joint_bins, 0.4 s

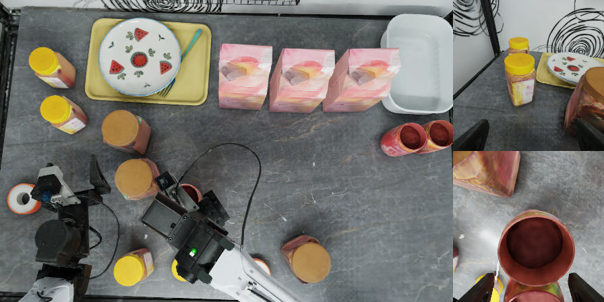R joints 57 118 98 -57 5 21, 258 65 93, 19 15 -97, 57 -82 -1, 80. L joints -4 88 12 62 -15 -5, 356 323 109, 95 21 -23, 22 -98 3, 90. Camera 277 3 865, 15 -1 -99, 2 -100 1

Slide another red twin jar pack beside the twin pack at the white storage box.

128 128 128 128 129 128 202 128 128 128 128 128 128 255
